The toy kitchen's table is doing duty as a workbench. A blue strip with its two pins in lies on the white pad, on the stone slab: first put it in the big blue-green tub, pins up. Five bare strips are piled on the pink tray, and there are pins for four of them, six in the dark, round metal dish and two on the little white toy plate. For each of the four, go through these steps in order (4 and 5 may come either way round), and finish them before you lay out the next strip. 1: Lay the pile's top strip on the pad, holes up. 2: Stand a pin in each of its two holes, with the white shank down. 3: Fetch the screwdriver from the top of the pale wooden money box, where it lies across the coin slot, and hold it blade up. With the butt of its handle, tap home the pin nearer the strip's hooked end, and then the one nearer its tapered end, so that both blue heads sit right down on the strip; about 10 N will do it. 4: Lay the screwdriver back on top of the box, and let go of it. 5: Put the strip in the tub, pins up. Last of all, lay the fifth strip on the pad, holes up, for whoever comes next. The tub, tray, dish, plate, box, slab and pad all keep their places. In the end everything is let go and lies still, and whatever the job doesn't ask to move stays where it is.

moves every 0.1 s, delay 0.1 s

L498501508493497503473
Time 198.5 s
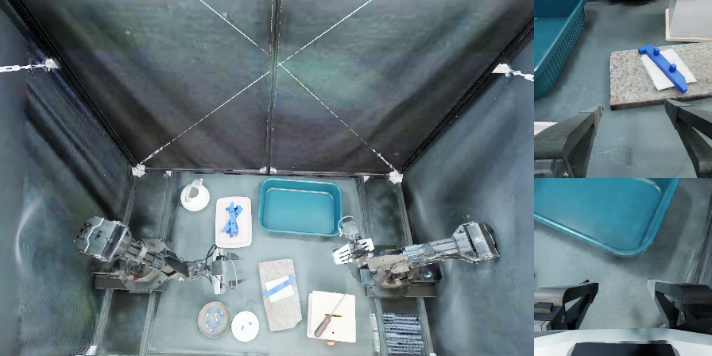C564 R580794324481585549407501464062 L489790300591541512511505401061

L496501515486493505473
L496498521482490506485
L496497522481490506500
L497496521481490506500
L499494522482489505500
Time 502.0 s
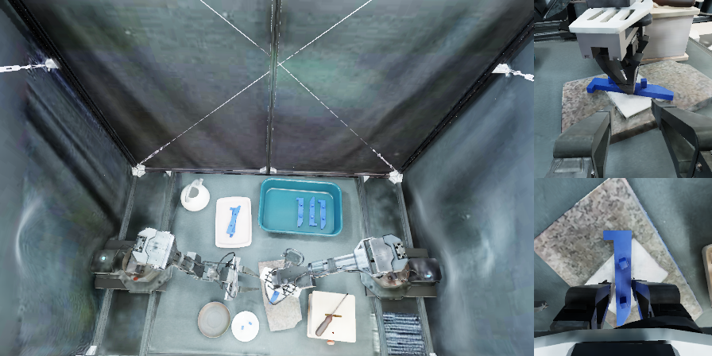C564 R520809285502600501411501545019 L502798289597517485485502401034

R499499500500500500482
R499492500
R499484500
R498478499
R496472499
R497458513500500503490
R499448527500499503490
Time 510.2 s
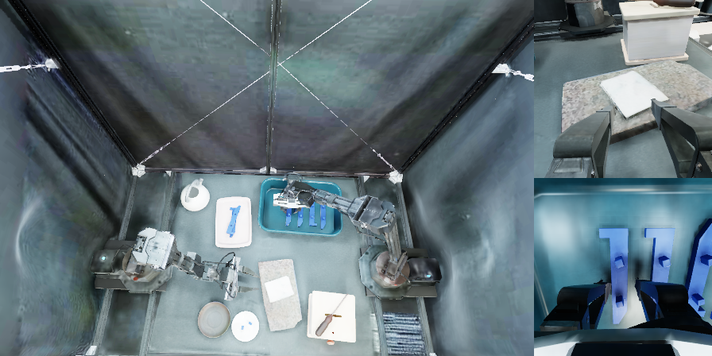C564 R534811363504600499400504507030 L502798289597517485485502401034

R496437498502500502517
R497439489502501502509
R499441482502501503500
R499460487
R498477495
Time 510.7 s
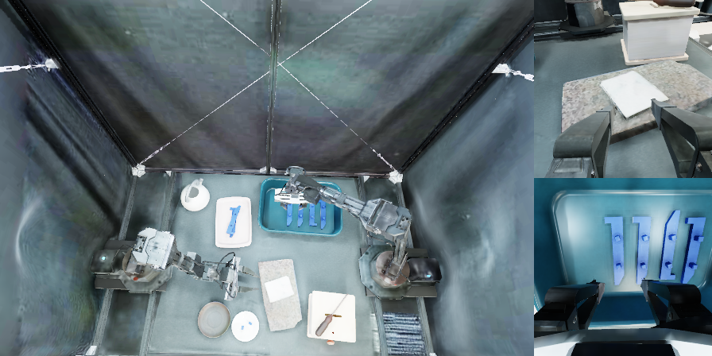C564 R534790358503600500400503506045 L502798289597517485485502401034

R497488501
R497491502
R497491502
R497492502
R498495502
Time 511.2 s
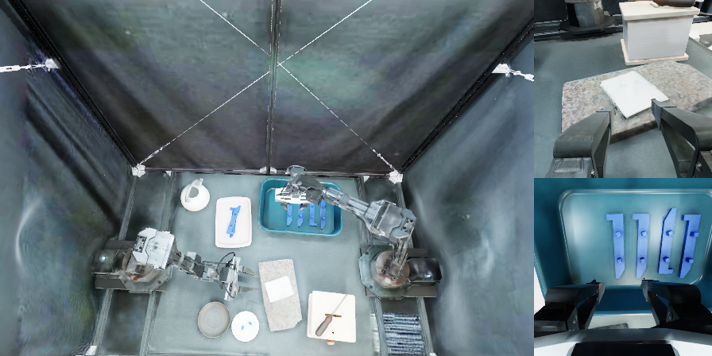C564 R534788358502600501400502507045 L502798289597517485485502401034

R499498501
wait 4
R499500499
R497499493
R493498484500502501500
R489496473500503502500
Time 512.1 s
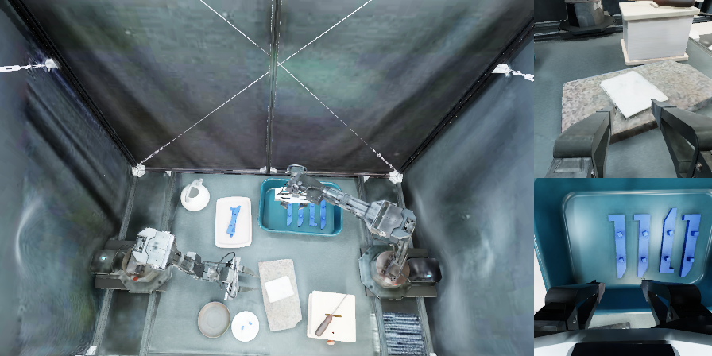C564 R533786357500600501400500509045 L502798289597517485485502401034

R487497462500504503500
R487497453500505503500
R488497446499506503500
R489497440498506504500
R492497435498507504500
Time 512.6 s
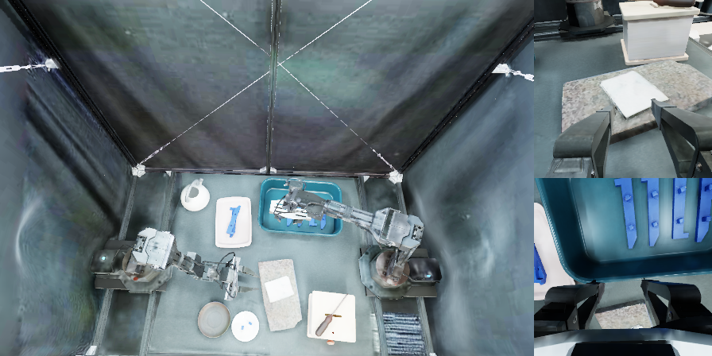C564 R526783338494600502402493520045 L502798289597517485485502401034

R496498431497508504500
R500497427496508504500
R505498425495509504500
R511499425494509504500
R516499425493509504500
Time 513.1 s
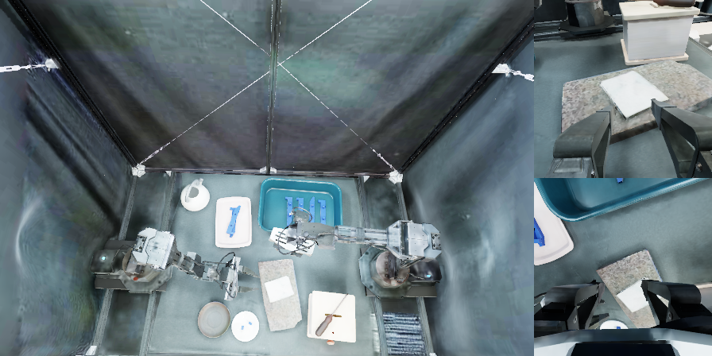C564 R525778306484599498408486536045 L502798289597517485485502401034

R521501427492509503500
R525502431492508502500
R530504435491508500500
R532504439491508500500
R535506445491508499500
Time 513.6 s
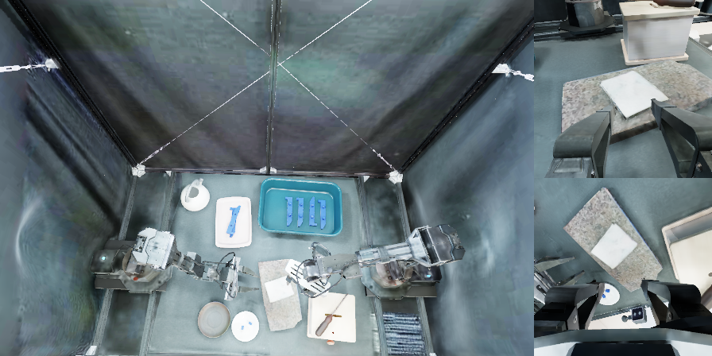C564 R534774276476596488416486553045 L502798289597517485485502401034

R536507450491507498500
R536508456492506497500
R535509463493505496500
R533510469493504496500
R529511475494504495500
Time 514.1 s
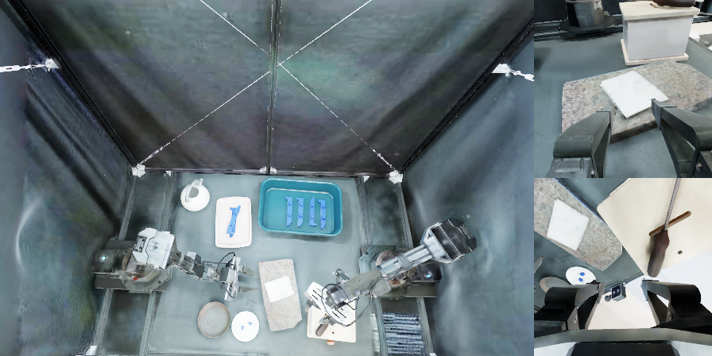C564 R548772257474594477423494564045 L502798289597517485485502401034

R525512481496503495500
R520512486498502495500
R514512491499501496500
R509513496501500496500
R505513499502500497500
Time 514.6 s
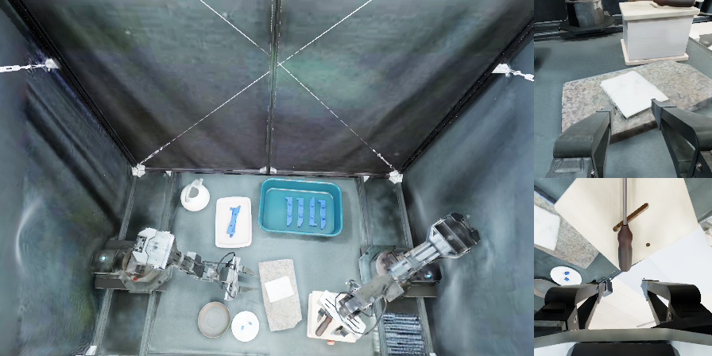C564 R554772251474592472426499567045 L502798289597517485485502401034

R505514500502499496500
R505513500502499496500
R504512500502499497500
R504513500502499497500
R503511500502499497500
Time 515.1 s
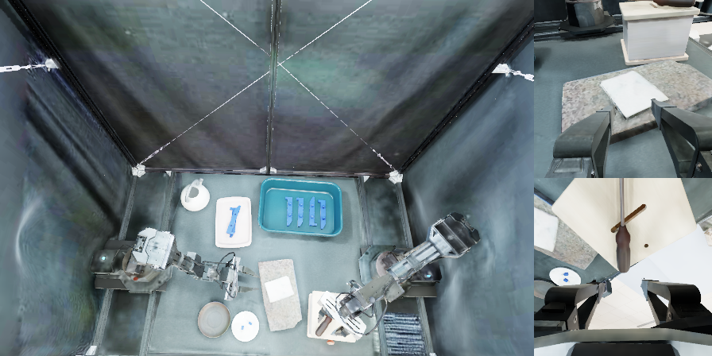C564 R555773251475593473426499567045 L502798289597517485485502401034

R502508499
R501505500
R501503500
hold
hold
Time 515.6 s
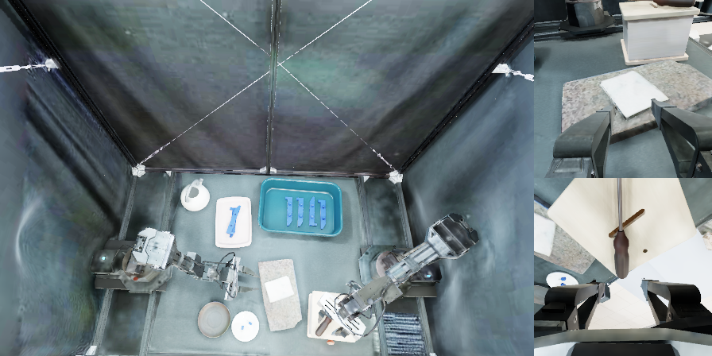C564 R555775251476594474426500567045 L502798289597517485485502401034

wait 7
L494496513496495506500
L490492526493491512500
L487489536491488516500
L485489540491486517500
L484491539491486517500
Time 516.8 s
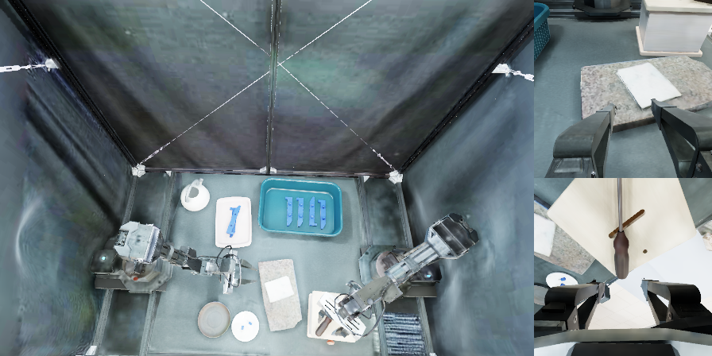C564 R556775251477594474426500567045 L498796299594533495498490400034

L484493537491486516500
L484495537490485515500
L485496536490485515500
L487496535491485515500
L490494535492485514500
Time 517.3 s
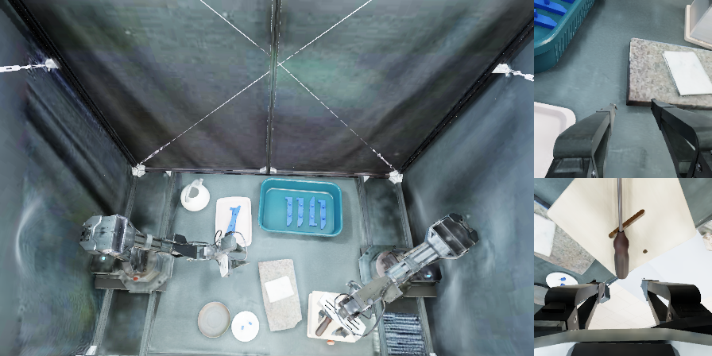C564 R556775251477594474425500567045 L490795315583556508525477406034

L491495533492484513500
L491496532491484514500
L492497531490485514500
L492498530491485513500
L493499530491485513500
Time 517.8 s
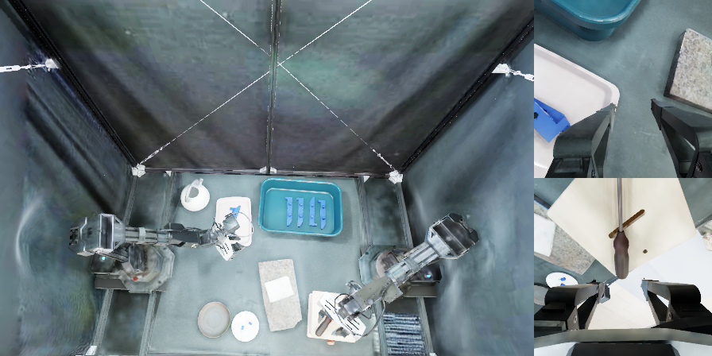C564 R556775251477594474425500567045 L483796328565575516552472420034

L493501529492486514500
L493504527492486516500
L494505526492486516500
L494506525492487516500
L494507524491486516500
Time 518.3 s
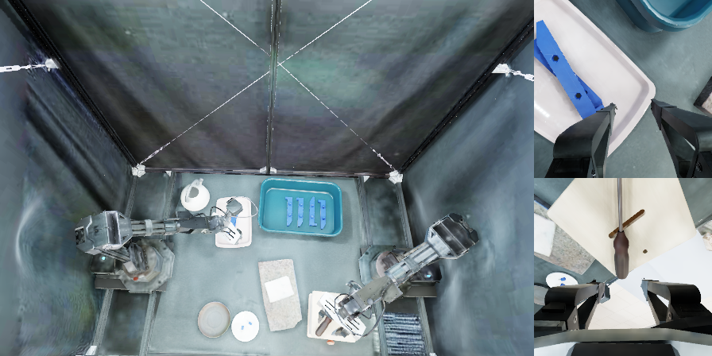C564 R556775251477594474425500567045 L478798339541590516574477437034

L494507524491486516500
L494507524491486516500
L494507522492488515500
L495506519493489513500
L497505516494491511500
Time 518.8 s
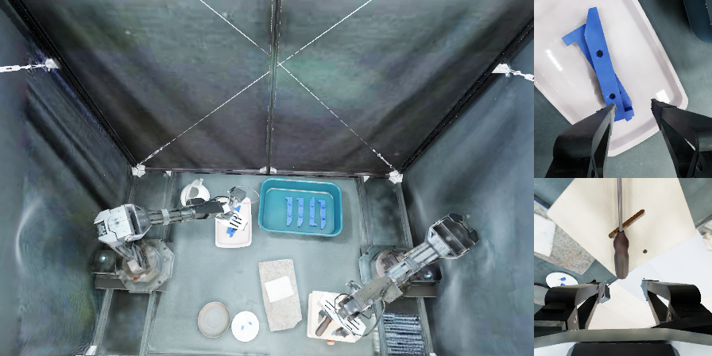C564 R556775251477594474425500567045 L474803347516598509589489457034

L500501511497495506500
L500500510497496505500
L501500510497496504500
L500501510497495505500
L500501510498494505500
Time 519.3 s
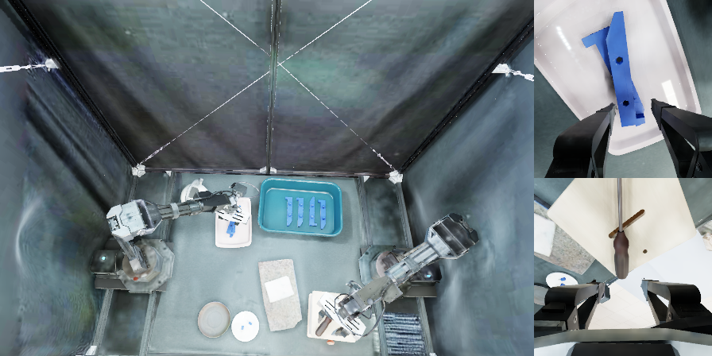C564 R556775251477594474425500567045 L472804351506600503593496464034

L500500510498495505500
L500500510498496505500
L501499508499497503500
L501498506
L502497504
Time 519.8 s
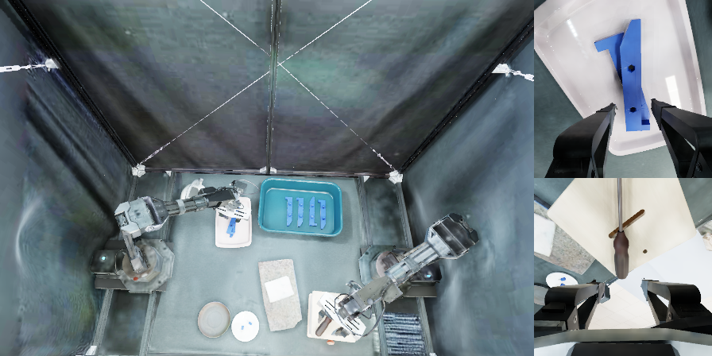C564 R556775251477594474425500567045 L471806352499600500595501469034

L502497504
L502497504
L503496504
L502497503
L501498501
hold
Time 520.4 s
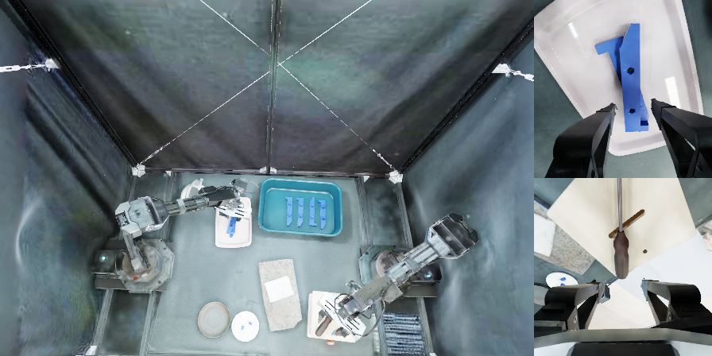C564 R556775251477594474425500567045 L472805353499600500595501469034

hold
L500504502
L500508502
L500510502
L499511501
L498511500
L498511499
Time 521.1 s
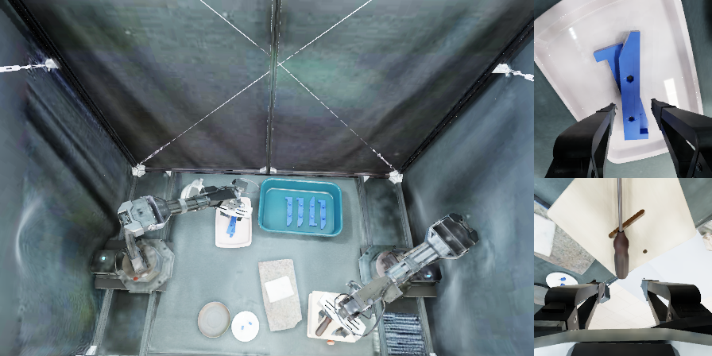C564 R556775251477594474425500567045 L473808355500600501595500470034

L497511498
L496510497
L496508497
L495505497
L496504497
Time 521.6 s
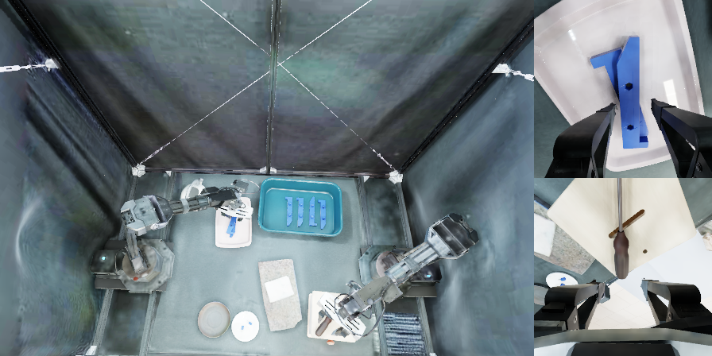C564 R556775251477594474425500567045 L473810355501600501595500470034

L496504497
L496504497
L497502497
L498501498
L499501499
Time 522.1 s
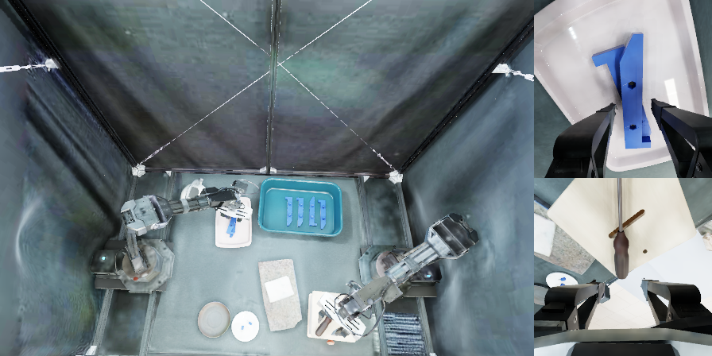C564 R556775251477594474425500567045 L472810354500600501595500470034

hold
hold
L500500499500500500466
L500500499500500500466
L500500499500500500481
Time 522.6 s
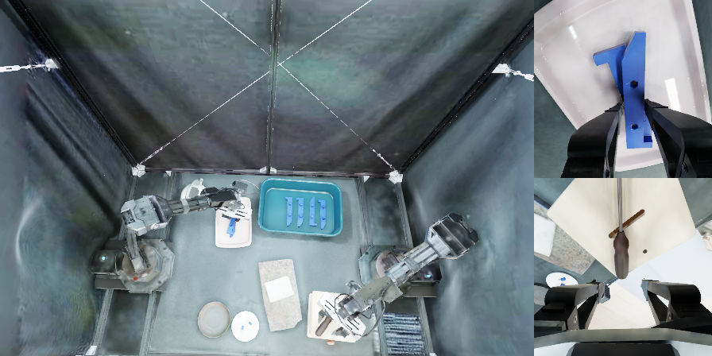C564 R556775251477594474425500567045 L472811354500600501595501470019

L500500499500500500482
L500500499500500500482
L499493500
L500486500
L500480500
L503474502
L509474489501501497490
L513477475501501497490
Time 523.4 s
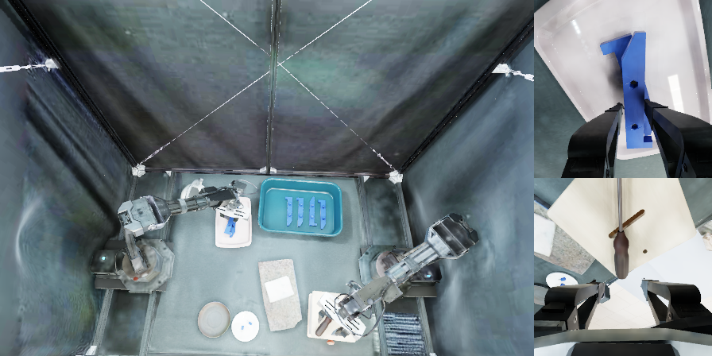C564 R556775251477594474425500567045 L470806353497600499595502470019

L516479465501502497490
L515482460501503498490
L514484460501503498490
L513485461501502498490
L515486461500503498490
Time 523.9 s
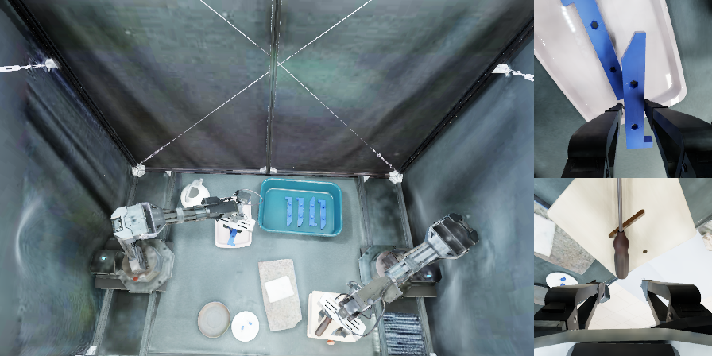C564 R556775251477594474425500567045 L476801337499600500594501467019

L516487461500503499490
L518488463
L523488464501502498490
L526489463501503497490
L526493465500503498490
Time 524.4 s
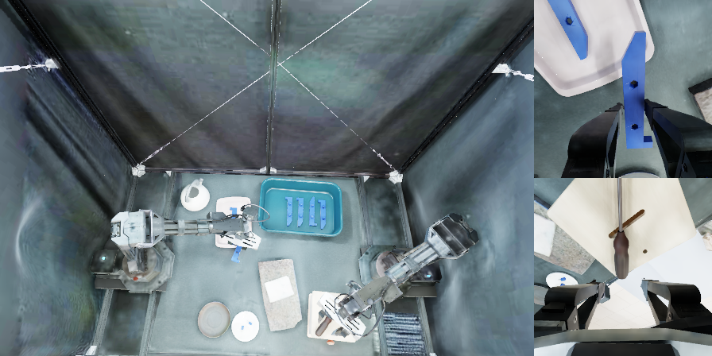C564 R556775251477594474425500567045 L483798320499600500593501464019

L527495465500503499490
L529496466
L529497466500502499490
L531497467500503498490
L533497468500503498490
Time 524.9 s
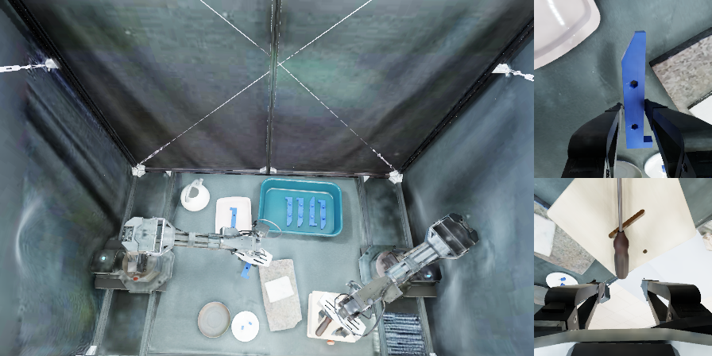C564 R556775251477594474425500567045 L493798306498600500592502460019

L533498469
L534499471500502499490
L536500472500503499490
L537500474
L535500476
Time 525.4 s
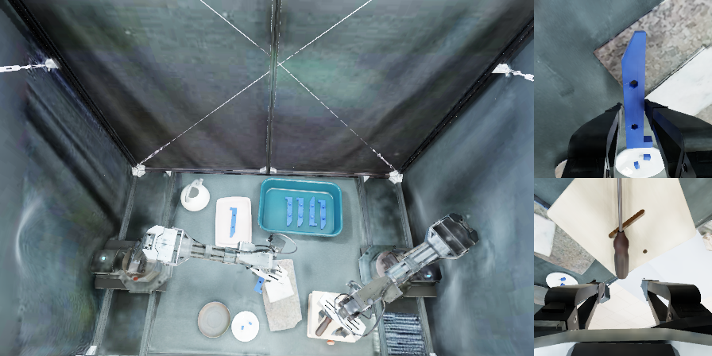C564 R556775251477594474425500567045 L507800294498600501590502457019

L531500479500502498490
L527500483500502498490
L523499486
L518497489
L514497492
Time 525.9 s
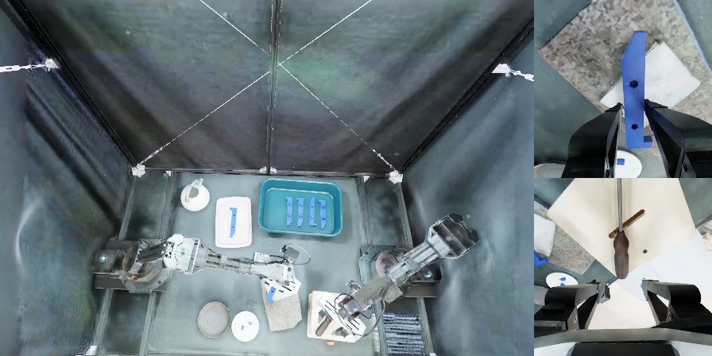C564 R556775251477594474425500567045 L517803288497600501589503455019

L511498494
L508500495
L508499496
L507498496
L507497497500500497490
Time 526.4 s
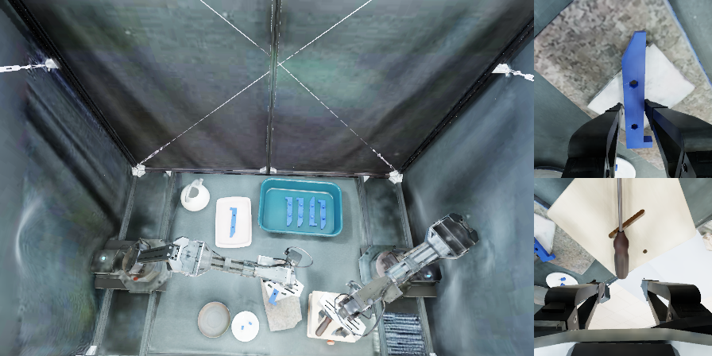C564 R556775251477594474425500567045 L518807287497600501589503455019

L506498497500500497490
L505499497
L504497497
L503496498
L502495498
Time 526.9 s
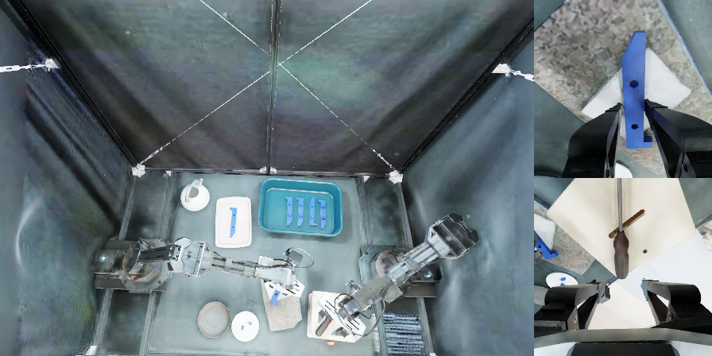C564 R556775251477594474425500567045 L520808286499600501589502455019

L502495498
L502495498
L502495498
L502495498
L501496499
L501496500
L501496500
